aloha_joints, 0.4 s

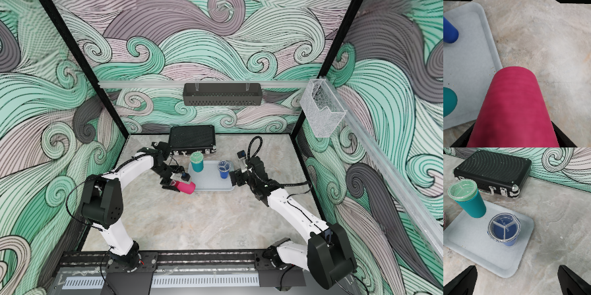R joints 24 71 45 -10 0 0, 342 -148 182, 74 33 -58, 41 -91 0, 88. L joints -16 104 77 -59 30 94, 312 129 110, -6 -50 -87, -94 32 -11, 74. Camera -122 -56 898, 64 -2 -77, -1 -100 1
[-0.271, 1.809, 1.349, -1.025, 0.515, 1.633, 0.80, 0.423, 1.246, 0.780, -0.168, -0.002, 0.002, 0.96]

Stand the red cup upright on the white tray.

[-0.402, 1.714, 1.348, -1.090, 0.236, 1.715, 0.68, 0.423, 1.246, 0.780, -0.168, -0.002, 0.002, 0.96]
